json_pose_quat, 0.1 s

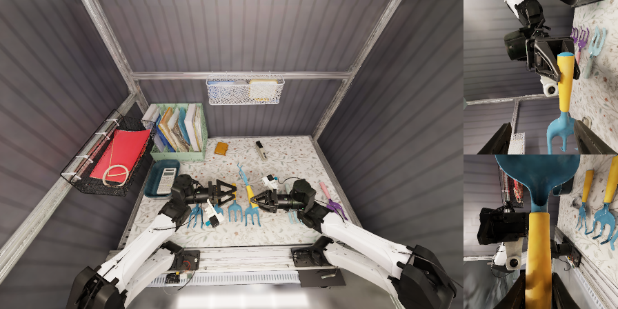R 177 -32 211, 9 99 -14, 1 -14 -99, 24. L 194 56 258, 9 -99 -6, 3 6 -100, 67. Camera -50 59 796, 63 -1 -78, -2 -100 -1
{"right": {"position": [0.177, -0.032, 0.211], "rotation": [0.654, -0.755, 0.027, -0.039], "gripper": 0.024}, "left": {"position": [0.194, 0.056, 0.258], "rotation": [0.042, -0.022, 0.726, -0.686], "gripper": 0.067}}

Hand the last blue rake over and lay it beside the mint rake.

{"right": {"position": [0.151, -0.023, 0.251], "rotation": [0.720, -0.693, -0.031, 0.021], "gripper": 0.004}, "left": {"gripper": 0.068}}
